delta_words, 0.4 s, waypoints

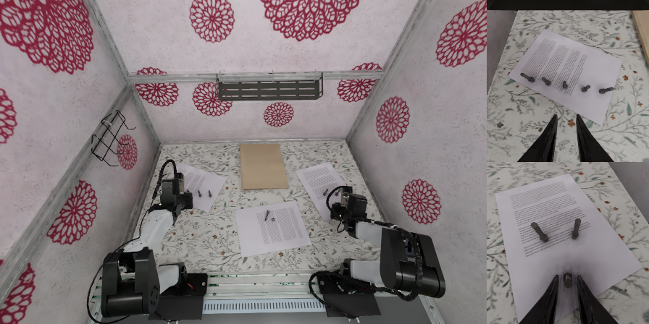R 419 850 428, 12 70 70, 99 0 -16, 27. L -267 780 442, -4 76 65, 100 -1 7, 28. Camera 880, -1 77 63, 100 1 0

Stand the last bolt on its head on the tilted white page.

R left 27 up 32 near 59 tipnear 8 ccw 10 tipright 7 open 1 L right 0 tipaway 0 close 1
